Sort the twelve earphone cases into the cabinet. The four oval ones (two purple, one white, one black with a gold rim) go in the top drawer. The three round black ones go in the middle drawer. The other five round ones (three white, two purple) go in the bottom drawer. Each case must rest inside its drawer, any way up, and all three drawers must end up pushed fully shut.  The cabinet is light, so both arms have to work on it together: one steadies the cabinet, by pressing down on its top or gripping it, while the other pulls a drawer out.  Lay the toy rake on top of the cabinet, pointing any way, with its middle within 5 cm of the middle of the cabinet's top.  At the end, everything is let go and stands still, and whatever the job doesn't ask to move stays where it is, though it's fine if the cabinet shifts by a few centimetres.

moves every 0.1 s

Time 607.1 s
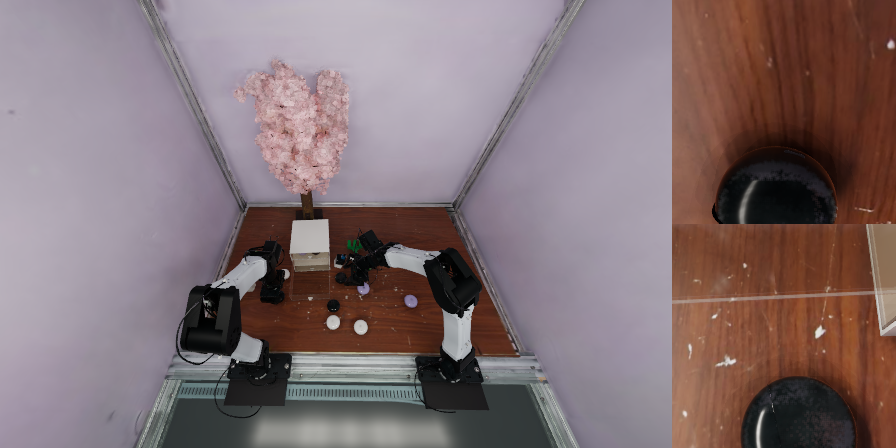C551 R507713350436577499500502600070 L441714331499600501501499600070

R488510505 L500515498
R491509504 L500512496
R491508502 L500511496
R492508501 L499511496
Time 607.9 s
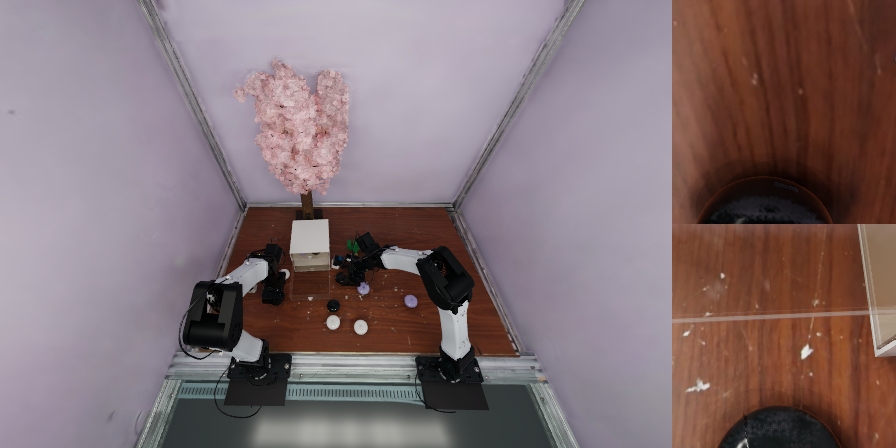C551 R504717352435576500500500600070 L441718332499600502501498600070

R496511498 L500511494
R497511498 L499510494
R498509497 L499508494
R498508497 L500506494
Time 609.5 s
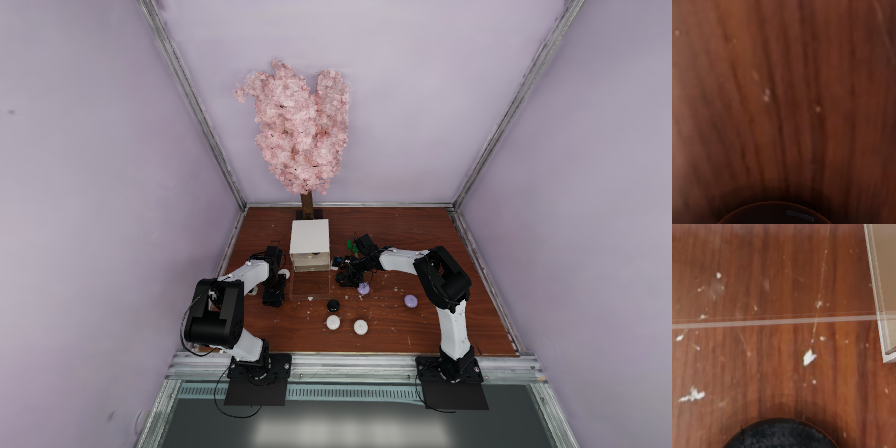C551 R503719352435576501501500600070 L441721331499600501501499600070

R500504498 L500501498
R500504498
R500503499
R500503499
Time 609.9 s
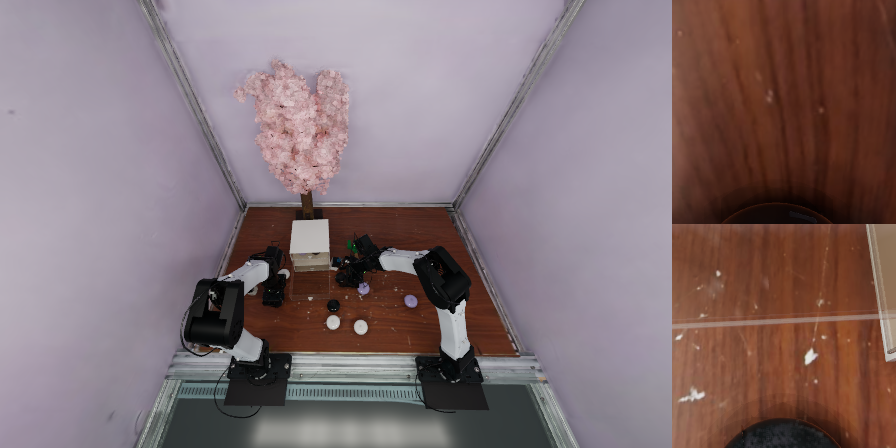C551 R503720351436576501501500600070 L441721331499600500501500600070

R500503499
R500502499
R500502499
R500502499
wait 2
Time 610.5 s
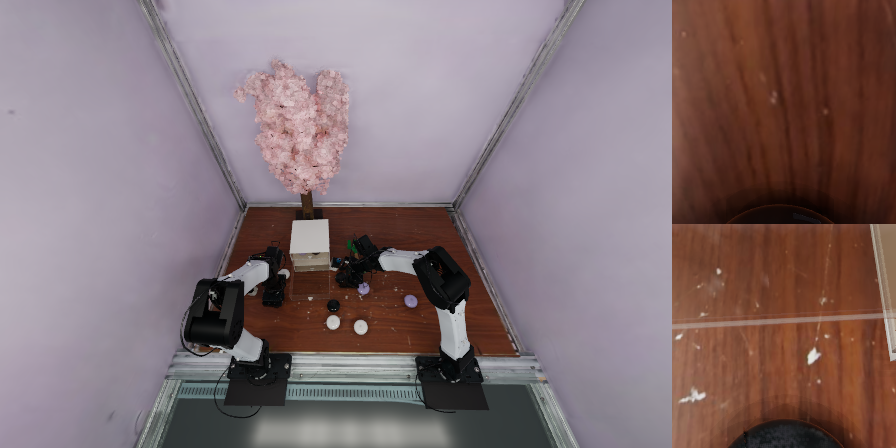C551 R503720351436577501501500600070 L441721331499600500501500600070

hold
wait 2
R500500500500500500493 L499486497499500500500
R500500500500500500493 L498472494498499500500
R500500500500500500486 L496459496499497500500
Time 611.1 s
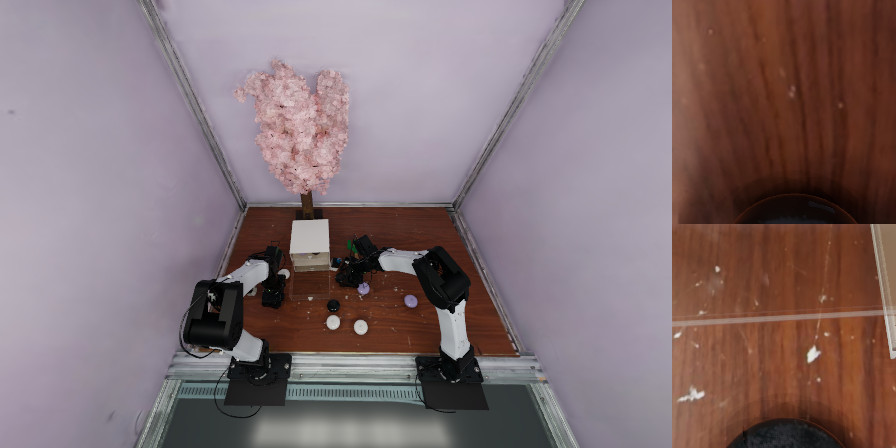C551 R503720351436577501501500600062 L440718330499600499501501600070

R500500500500500500486 L494451500501495499500
R500499500500500500486 L490452497500492499500
R500499500500500501486 L489455492499490499500
R500499500500500500486 L488456489498490498500
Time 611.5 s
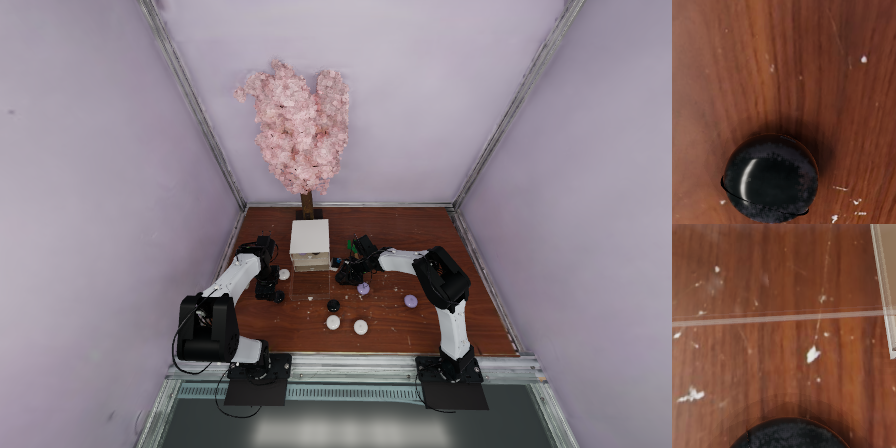C551 R503720351436577501502500600048 L437704331500600502494498600070

R500499500500500500486 L488456487498490498500
R500484500500500500493 L488461486498491499500
R500469499500500500493 L489467484499493499500
R500458499500500500493 L490472483499494499500
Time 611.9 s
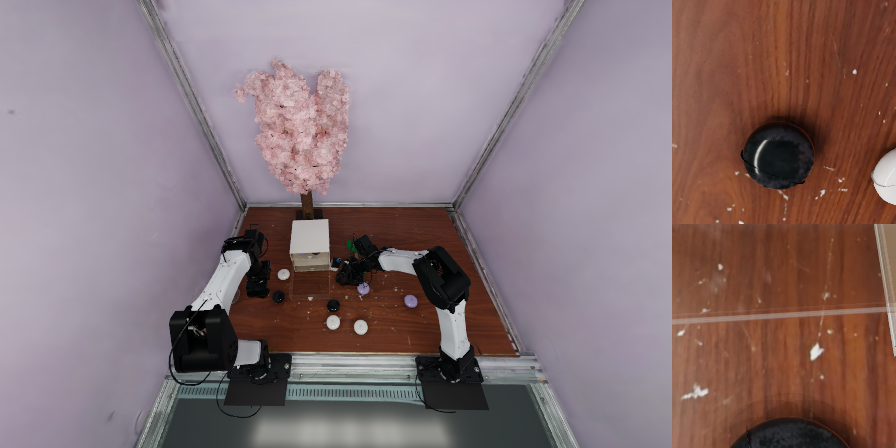C551 R504720351438578500502502600048 L433694329500600502486498599070

R499444502505505500490 L489478481499494500500
R498432507511510501490 L489482481499495500500
R497441507511510501490 L492487485499497500500
R497443508512513501490 L494495489499498500500
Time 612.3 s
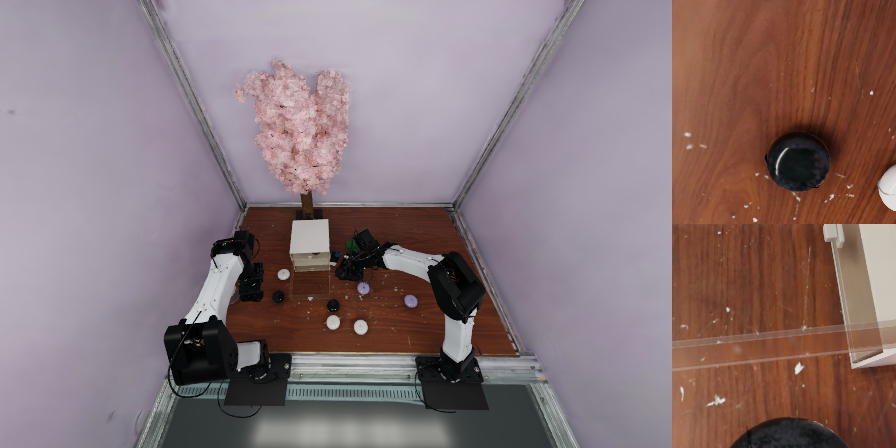C551 R503706351438578509508495600048 L430690324500600501479499598070

R498449507511517500490 L496503492
R500456507509516500490 L497504493499499500500
R495450505510517502490 L497505494
R492447504510519502490 L497502498
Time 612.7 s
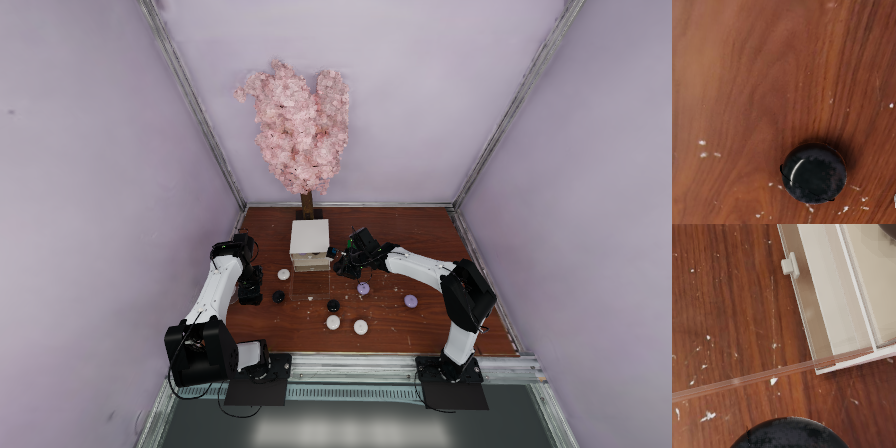C551 R501697351443579523521487597048 L429692322500600498478502598070

R490448504509518503490 L497502499
R479448502508518504490 L497501499
R472449503508519505490 L497500500
R467452501507519505490 L498500500502500501500
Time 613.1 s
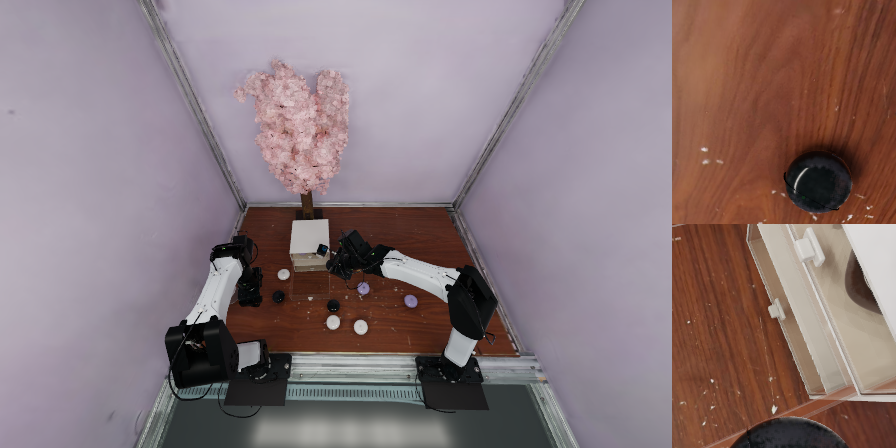C551 R493687348446577535534482592048 L429694321500600498478502597070

R464464500504517505490 L498499501
R464479502501516504490 L498498501
R464490502498516502490 L498498501
R476492503499512502490 L498498500
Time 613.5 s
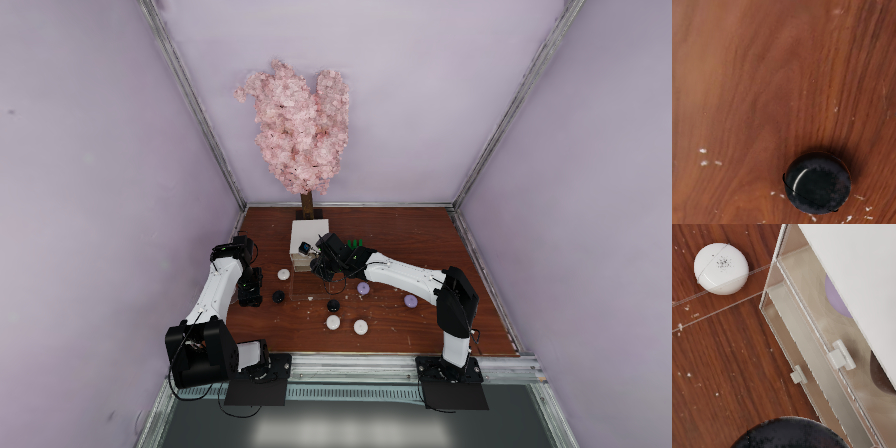C551 R479684345449576541545483588048 L429694321500600498478502597070

R475494505500509502490 L498498500
R474497509502507503490 L498497500
R467499511503505503490 L498497500
R469511510503503504490 L498497500
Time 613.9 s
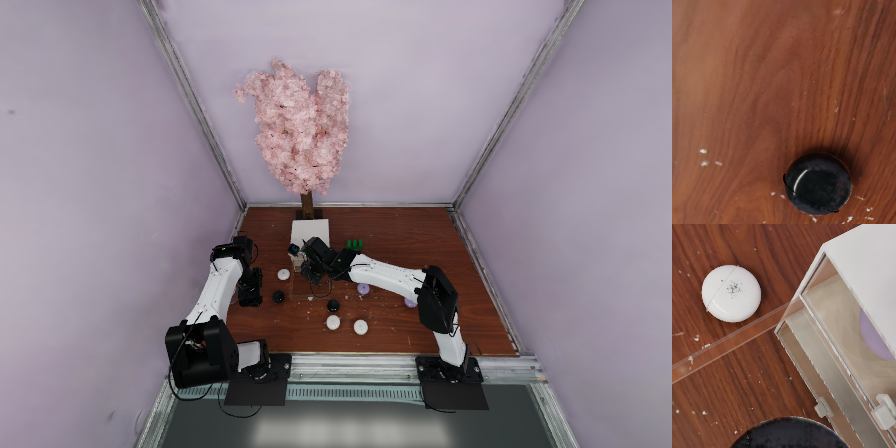C551 R471689346452577542548484586048 L429694321500600498478502597070

R474516510503503504490 L498497500
R478515513504503506490 L498497500
R483502513505503507490 L498497500
R486499512505502507490 L498498500
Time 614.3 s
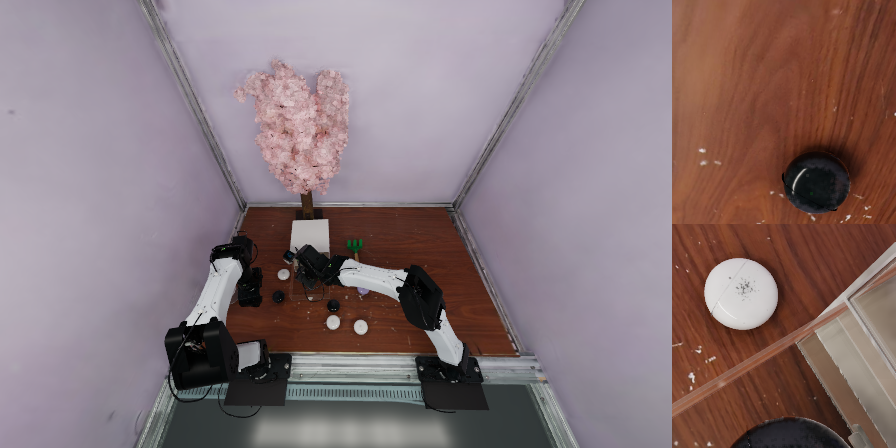C551 R466698347453578541549484586048 L428694321500600499478501597070

R490499510505502506490 L499498500
R492504509504501504490 L499499500
R495509508503501503490
R495508507503501502490
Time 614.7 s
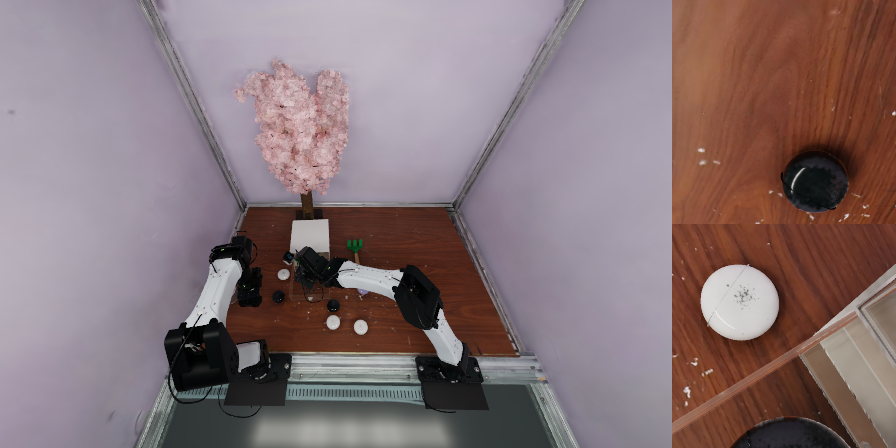C551 R465702347452577542550484585048 L428693321500600500478500597070

R495504507503501503490
R494500507504501503490
R495499507504501503490
R495500507504501503490
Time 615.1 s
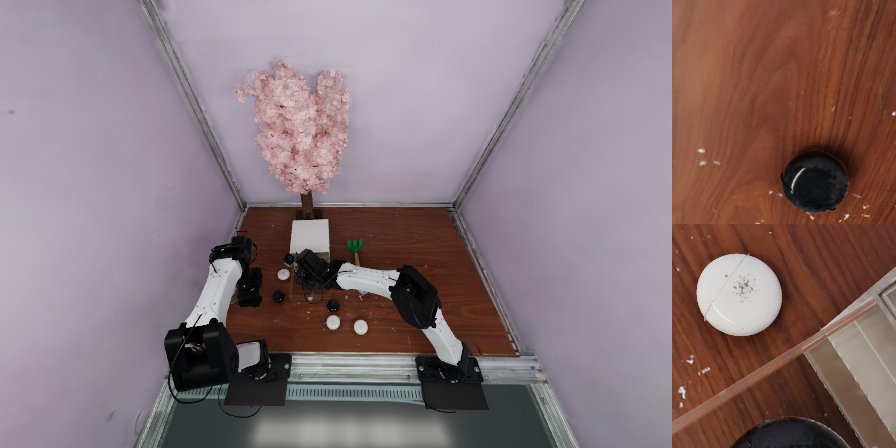C551 R465705348452577542550484585048 L428693321500600500478500597070

R496501506503501503490
R496499506503501502490
R496495506503501502490
R496493506503501503490
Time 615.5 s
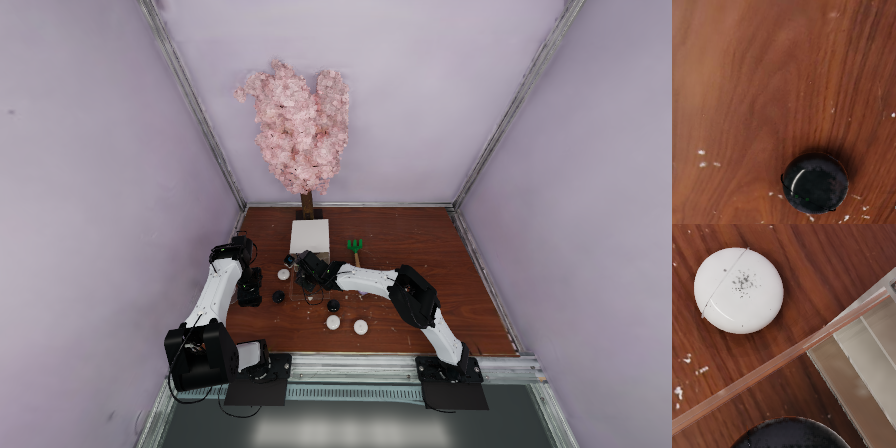C551 R465707348452577542550484585048 L428693321500600500478500597070

R496493506503501503490
R496493506503501503490
R496493506503501502490
R497494506503501502490
R497494505503501502490
R497493506503501502490
R497493506503501502490
R497493506503501502490
R497493505503501502490
R497493506503501502490
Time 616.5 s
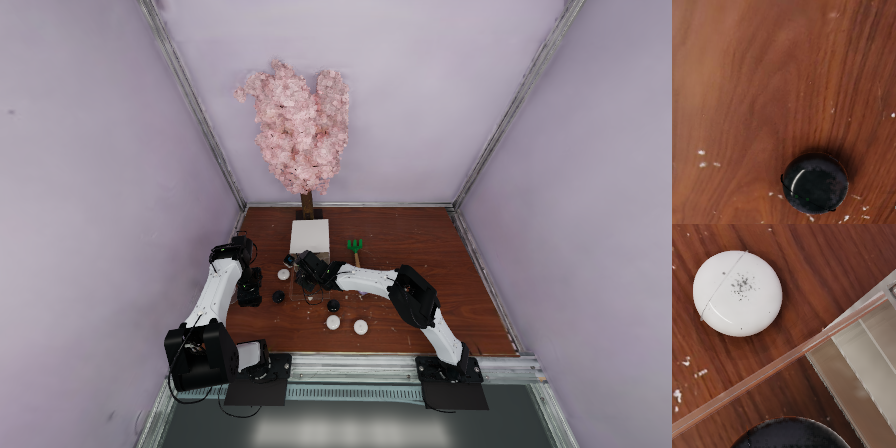C551 R465707348451576543550484585048 L428693321500600500478500598070

R497493505503501502490
R497494505502501502490
R497494505502501502490
R497494504502501502490
R497493504502501502514
R497493505502501502506
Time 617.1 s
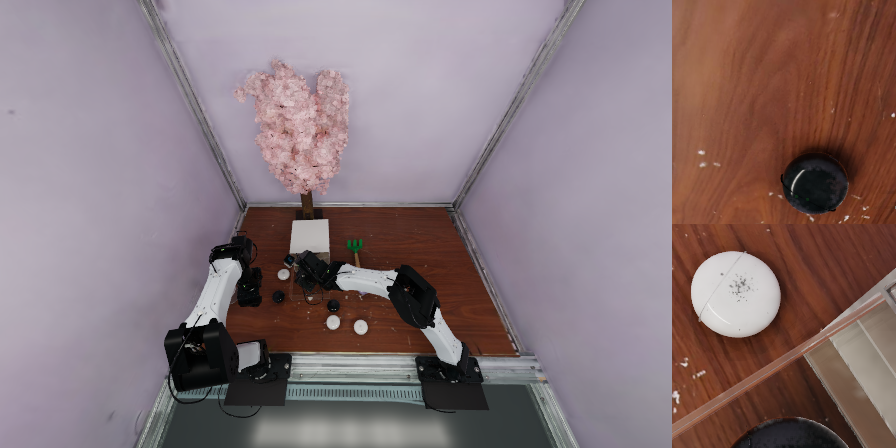C551 R465707348452576543550484585054 L428693321500600500478500598070

R500479501501504504500
R504465497500508506500
R508452493499512508500
R507452494500510507500
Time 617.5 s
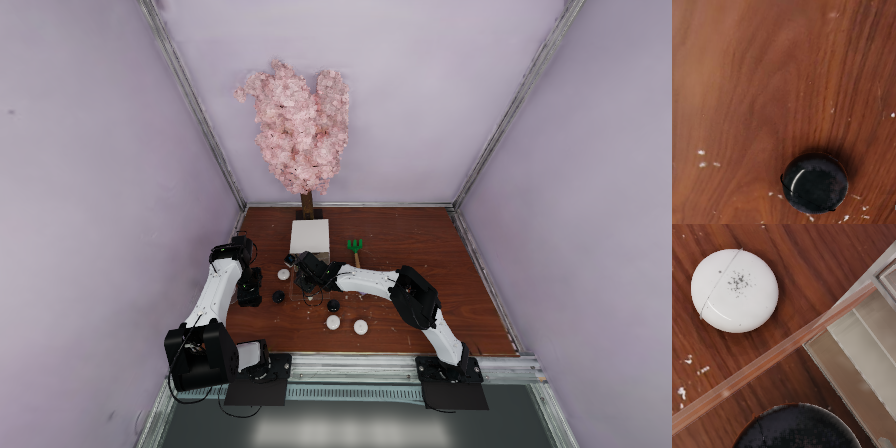C551 R465704346453576544555487582054 L428693321500600500478500598070

R514450487500511508500
R521456481499513508500
R529461473498515507500
R522466480499512506500
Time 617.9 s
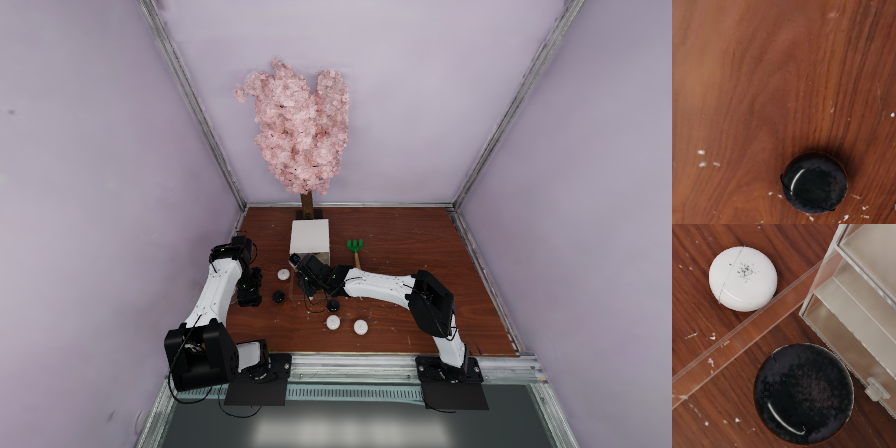C551 R471696339454575547564491577054 L428693321500600500478500598070

R523469481500513506500
R527473481500514506500
R535477474499516505500
R526475481500513506500
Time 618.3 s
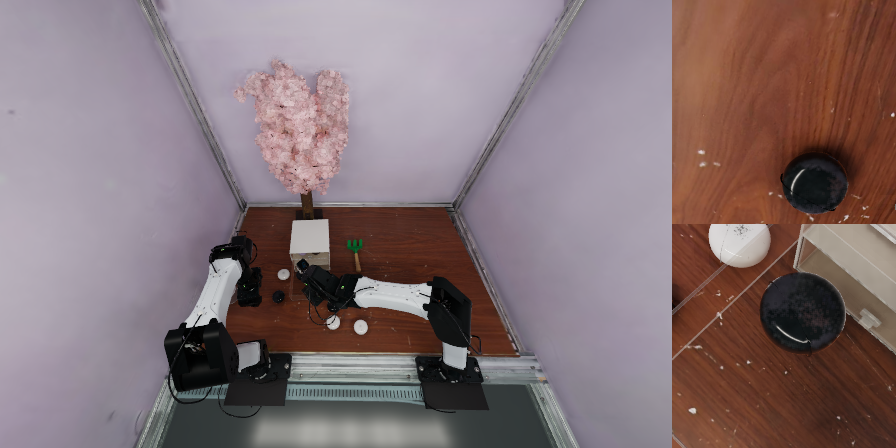C551 R478694330458576550572494570054 L428693321500600500478500598070

R526478483500514506500 L507505506500503501500
R530486484500516506500 L514511512499506502500
R537494478499517504500 L520517517499508503500
R528492484500514504500 L515516516499505502500
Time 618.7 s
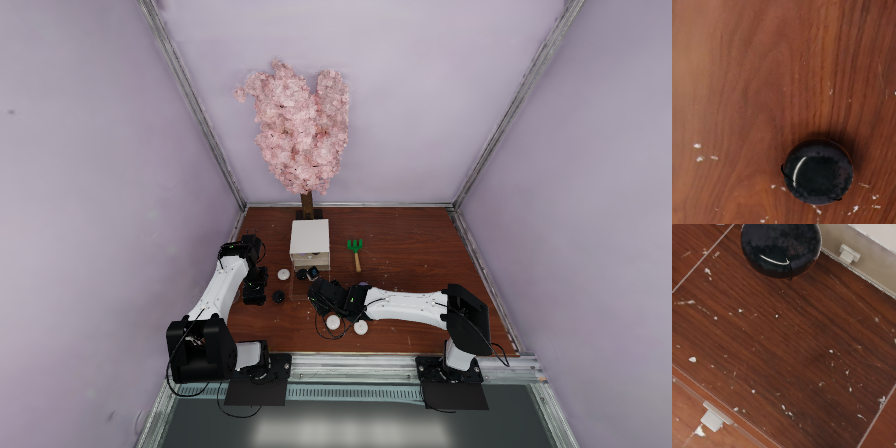C551 R486695322463577552579497561054 L433695324498600498486502599070

R525495487500515504500 L514516516501504502500
R526502489500517505500 L515516517501504501500
R530510486500517503500 L519519518501505501500
R525505490500514504500 L516518515500504501500
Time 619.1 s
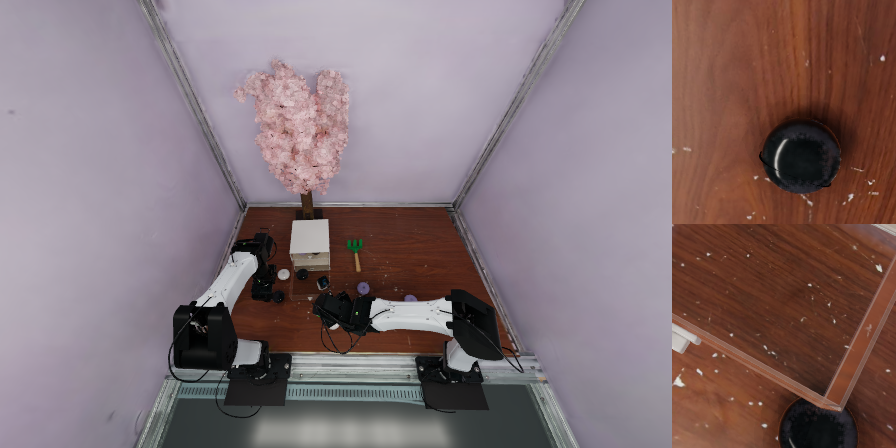C551 R493701316470578554586498551054 L438699328497600499494501600070

R516502497501513504500 L510519511501502500500
R510501502502512505500 L505519506501502499500
R507502503503511504500 L503521503
R506505502503509503500 L503521501499502499500
